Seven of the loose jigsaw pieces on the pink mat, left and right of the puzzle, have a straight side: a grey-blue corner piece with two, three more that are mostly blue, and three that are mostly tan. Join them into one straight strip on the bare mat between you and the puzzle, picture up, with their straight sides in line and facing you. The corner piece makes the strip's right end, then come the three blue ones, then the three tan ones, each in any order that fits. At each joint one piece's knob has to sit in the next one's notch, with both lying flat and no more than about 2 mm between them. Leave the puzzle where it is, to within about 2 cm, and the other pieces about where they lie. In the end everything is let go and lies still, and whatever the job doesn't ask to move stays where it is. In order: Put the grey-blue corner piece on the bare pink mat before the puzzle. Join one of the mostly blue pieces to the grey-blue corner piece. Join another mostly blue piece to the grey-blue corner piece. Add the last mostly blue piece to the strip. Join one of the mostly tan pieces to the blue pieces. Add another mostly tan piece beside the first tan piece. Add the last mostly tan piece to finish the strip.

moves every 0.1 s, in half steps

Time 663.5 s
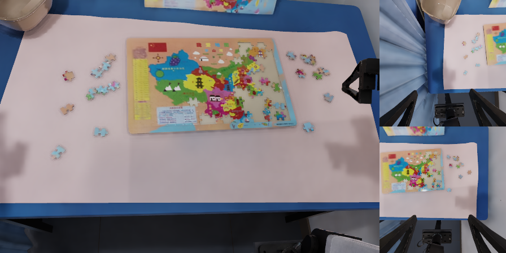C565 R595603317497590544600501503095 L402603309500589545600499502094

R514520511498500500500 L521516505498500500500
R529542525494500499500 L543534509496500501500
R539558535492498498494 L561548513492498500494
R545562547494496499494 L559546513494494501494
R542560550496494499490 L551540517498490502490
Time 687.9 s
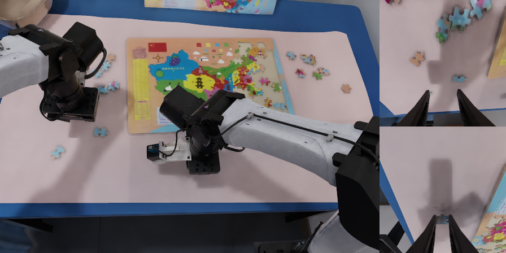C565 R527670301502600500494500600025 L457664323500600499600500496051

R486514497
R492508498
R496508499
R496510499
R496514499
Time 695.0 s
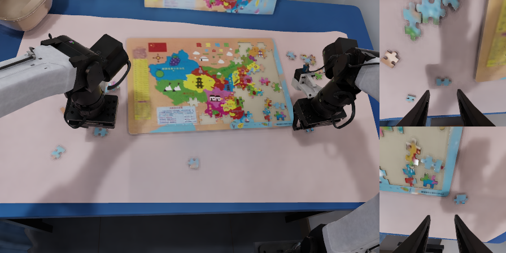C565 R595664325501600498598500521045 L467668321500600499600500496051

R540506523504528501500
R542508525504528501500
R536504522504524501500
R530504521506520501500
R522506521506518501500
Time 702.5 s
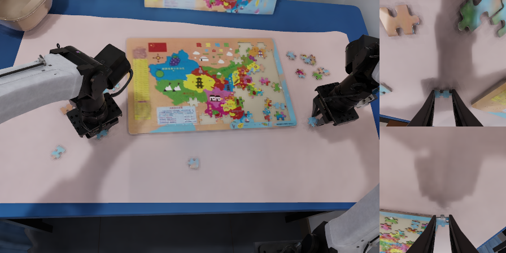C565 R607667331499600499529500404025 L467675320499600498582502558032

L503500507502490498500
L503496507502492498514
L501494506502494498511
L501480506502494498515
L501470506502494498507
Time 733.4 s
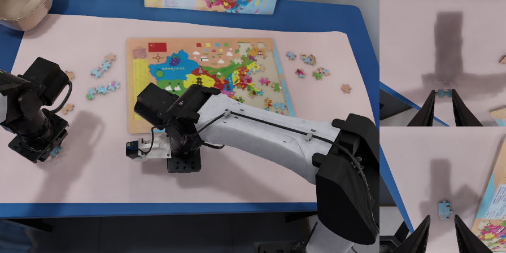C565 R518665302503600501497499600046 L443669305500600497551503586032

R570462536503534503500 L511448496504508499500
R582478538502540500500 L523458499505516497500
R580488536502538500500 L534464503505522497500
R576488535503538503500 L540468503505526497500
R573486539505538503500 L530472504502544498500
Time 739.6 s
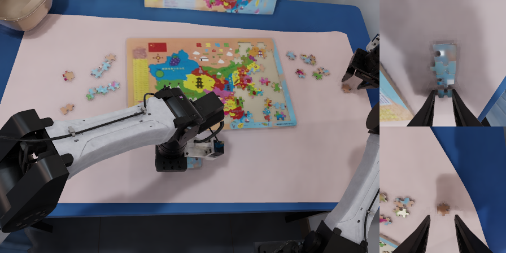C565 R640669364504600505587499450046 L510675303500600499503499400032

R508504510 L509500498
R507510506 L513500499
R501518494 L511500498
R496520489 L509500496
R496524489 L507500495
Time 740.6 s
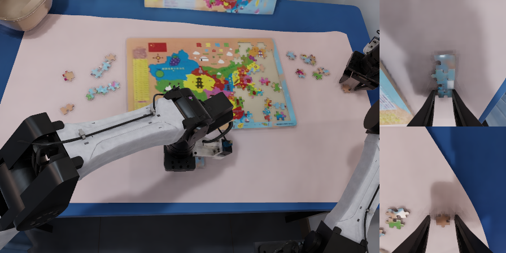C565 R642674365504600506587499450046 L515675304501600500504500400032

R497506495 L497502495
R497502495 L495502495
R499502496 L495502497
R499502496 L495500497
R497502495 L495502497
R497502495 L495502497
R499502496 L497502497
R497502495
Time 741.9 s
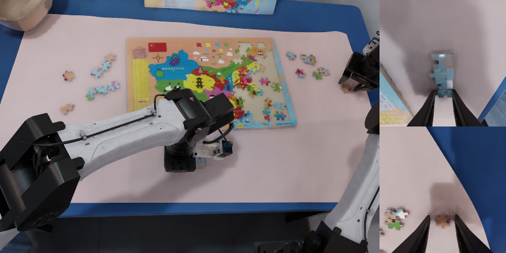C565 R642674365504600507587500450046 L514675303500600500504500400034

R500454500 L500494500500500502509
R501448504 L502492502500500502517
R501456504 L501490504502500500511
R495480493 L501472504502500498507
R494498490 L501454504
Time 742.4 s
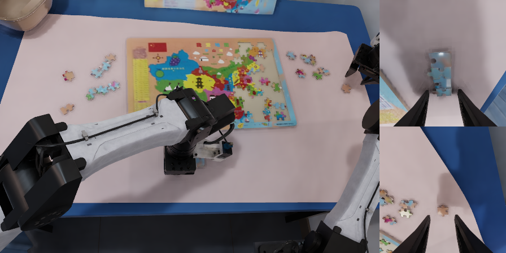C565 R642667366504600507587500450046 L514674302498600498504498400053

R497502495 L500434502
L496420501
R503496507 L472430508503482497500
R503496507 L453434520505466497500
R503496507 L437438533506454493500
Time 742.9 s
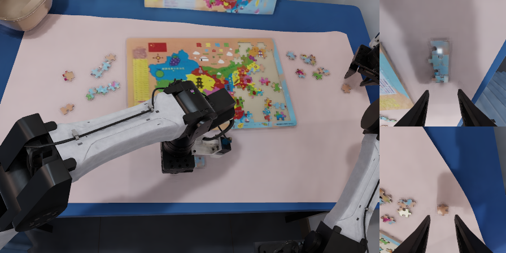C565 R641667365504600505587500450046 L510668302495600497511497401053

L429444544508446493500
L428452550508444492500
L436460548510444490500
L441462546510444490500
L443462547512444490500
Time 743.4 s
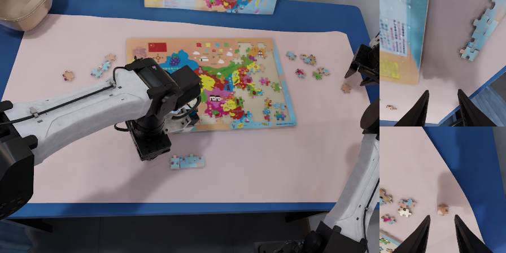C565 R642667365504600506587500450046 L494666308494600494544498410053

L442462549512444490500
L438462548512444490500
L438462548512444490500
L436462548514444491500
L439464546514444491500
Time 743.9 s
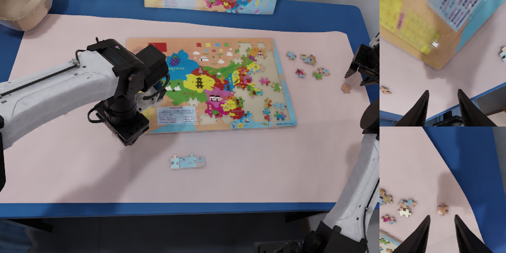C565 R642667365504600506587500450046 L481665315496600494573499431053

L437464546512444492500
L436464548512444492500
L434466547511444494500
L433468543511444494500
L434466541513444495500
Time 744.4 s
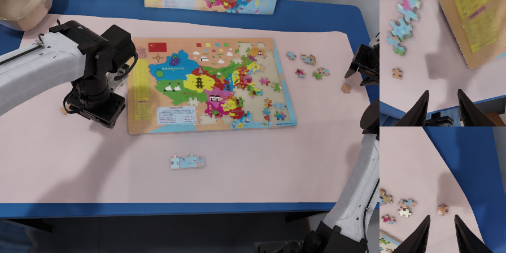C565 R642667365504600506587500450046 L467664323497600494592501461053

R497510495 L432466540513444495500
R496520491 L431466542513444495500
R496522491 L431468544513444497500
R505494507511500496500 L431470542513444497500
R500500500500500500500 L500500500500500500500
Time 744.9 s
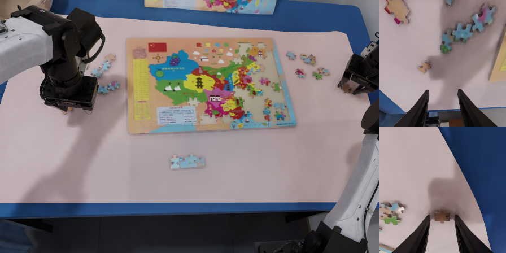C565 R640674362501600500587499450046 L454664329498600494600502493053

R500500500 L500500500500500500500
L509498496500506500500
R497500495 L495496503
R496502491 L490494508
R497500493 L490494508
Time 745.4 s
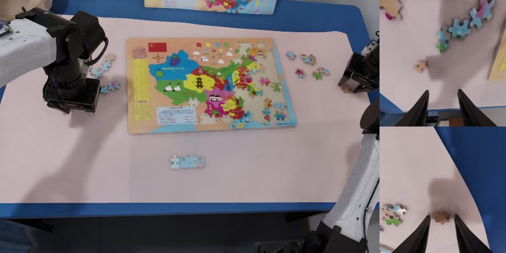C565 R641674363501600501587499450046 L456664327498600493600501491053

R497500495 L490494508
R499500496 L492494508
L497494505
L499494504
L501494504
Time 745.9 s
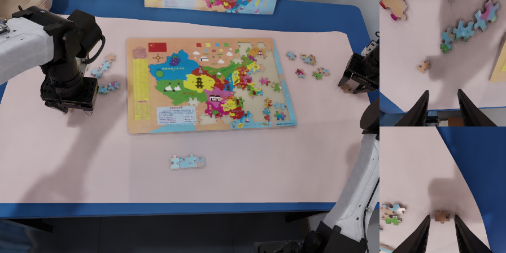C565 R640674363501600500587499450046 L455664328498600493600501492053

L501494504
R500496500 L501494504
R500492500 L502494502
R498474498 L500496502
R497458495 L500496502
R494448490 L500496502
R493448484 L500496502
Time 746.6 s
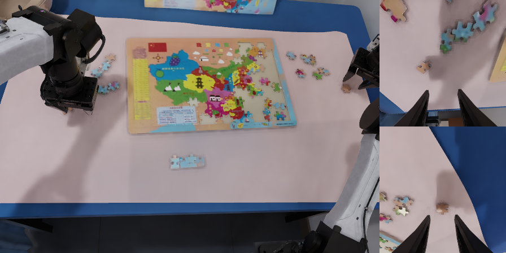C565 R641668363502600501587499450046 L455664328498600493600501492053

R492468482 L500496502
R493478486 L500496502
R497480493 L500496502
R500480500 L502496502
R500480500 L502496500
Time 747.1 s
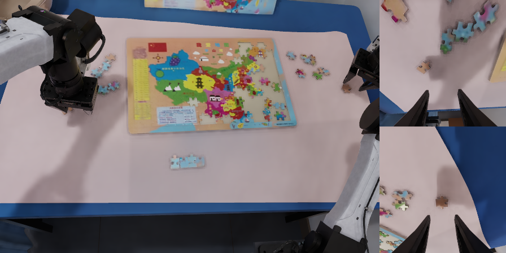C565 R640667361500600498587499450046 L455664328498600493600501492053

R500478500
R502480502507500497500
R502480502507500497500
R503480505507500497500
R506478511509500496500
R504488509505500497500
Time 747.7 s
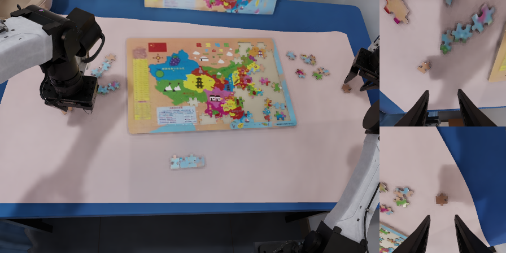C565 R639665360500600499587499450046 L455664329498600494600501492053

R503492505
R502496502
R498504498
R497506495
R499506496
R499506496
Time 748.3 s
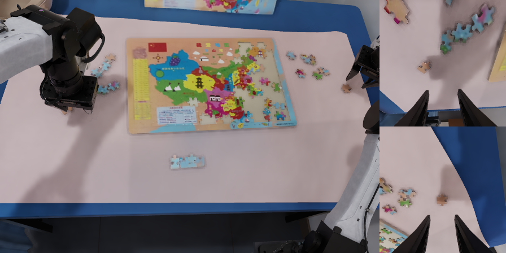C565 R640664361501600501587499450046 L455664329498600494600501492053

R498506498
R498508498
R498510498
R500508498
R500508498
R500508500 L500502500502500498500
R500508500 L500500500509500496500
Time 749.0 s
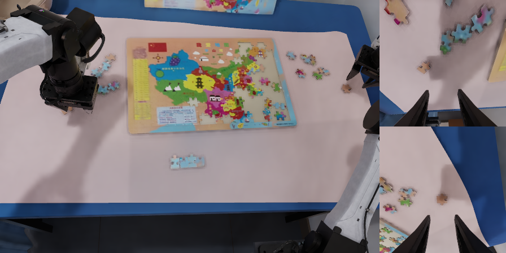C565 R640663361501600501587499450046 L455664329499600495600501492053

R500508500 L500500500511500496500
R498512498 L502500500509500496500
R498514498 L503500507507500497500
R498512498 L501506504
R499512496 L500508500
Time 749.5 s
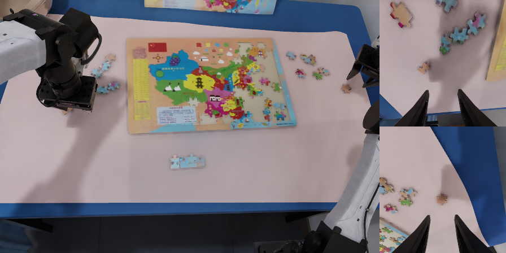C565 R640663361501600501587499450046 L455663329501600500600499492053

R499510496 L498506498
R499506496 L498504500
hold
hold
R503490505
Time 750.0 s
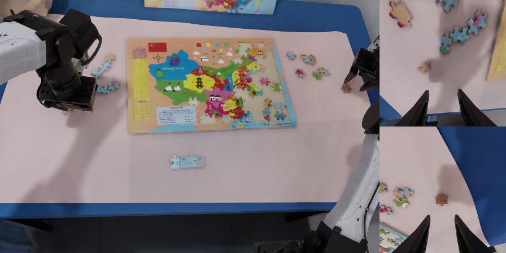C565 R639666360500600498587499450046 L455663329501600500600499492053

R503488507
R503488505
R503488505
R503490505
R503490505
R501492504
R500500500504500499500
R499506496
R499502496
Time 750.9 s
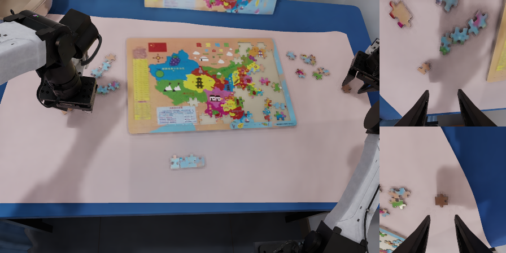C565 R639669359499600497587499450046 L455663329501600500600499492053

R502484509509500496500
R504476511511500496500
R503474507509500498500
R501478504506500499500
R500482502
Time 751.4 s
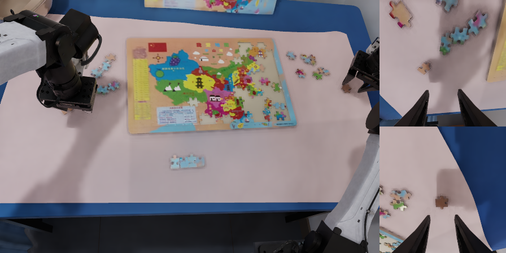C565 R639668360501600500587499450046 L455663329501600500600499492053

R498484502
R498486502
R498494500
hold
R498504498
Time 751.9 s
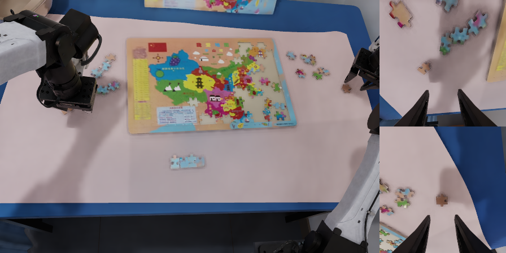C565 R639666360502600501587499450046 L455663329501600500600499492053

hold
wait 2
R509516516505500497500 L493502503498484500500
R519530533510500494500 L486504507500470500500
R518530531510500494500 L477504511500456500500
R514528521505500495500 L470504516500448500500
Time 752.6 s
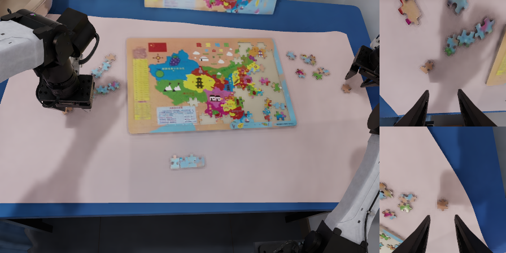C565 R641666364504600507587500450046 L453663329501600499600499504053

R508530510 L469506518500446500500
R503530503 L469506518500444500500
R502530498 L473506521500444500500
R502528498 L473504521500444500500
R502526498 L482500519502458500500
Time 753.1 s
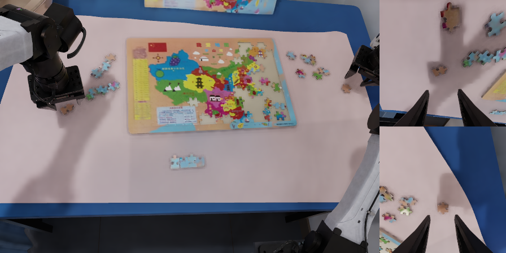C565 R641666365504600508587500450046 L447664332500600499594500535053

R502524498 L482500515500462500500
R500522498 L485500513500466500500
R501516496 L481502514500466500500
R500506498 L484502509500472500500
L484502509500470500500
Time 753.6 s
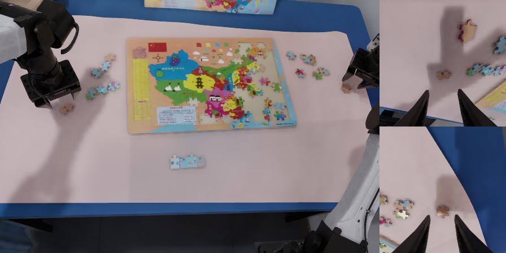C565 R641670364503600506587500450046 L444664334500600499586500551053

L486502509500468500500
L483502511500464500500
L487502512500472500500
L492500508500482500500
L497500505500490500500
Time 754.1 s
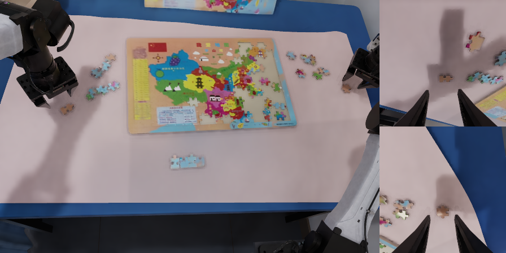C565 R641670364504600506587500450046 L443665335500600499578500563053

L497500503500492500500
L497500503500494500500
hold
hold
hold
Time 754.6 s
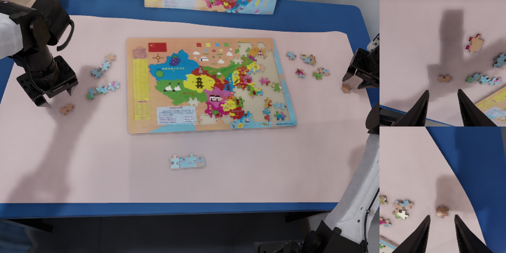C565 R641669364504600506587500450046 L442665336501600499576500565053

hold
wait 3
R500508500
R500516500
R498516500
R498520498
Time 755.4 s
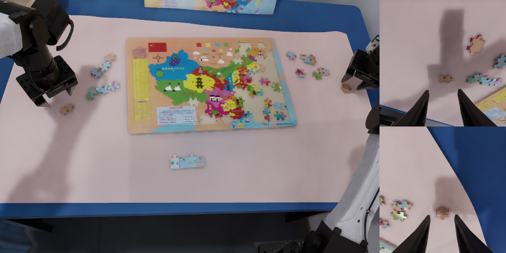C565 R641671364504600505587500450046 L442665336500600499576500565053

R500516500
R502514502
R503508505
R501508504
R502510502
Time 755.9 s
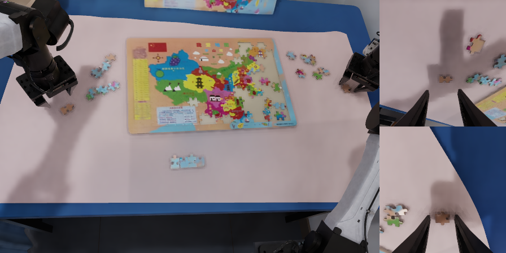C565 R641674364503600505587500450046 L442665336500600499576500565053

R500508502
hold
hold
R502504502
R502504502
R502504502
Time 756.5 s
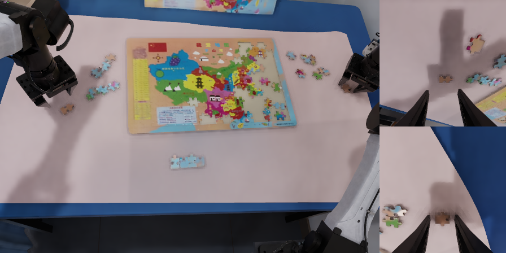C565 R641674364504600506587500450046 L442665336500600499576500565053

hold
hold
hold
hold
hold
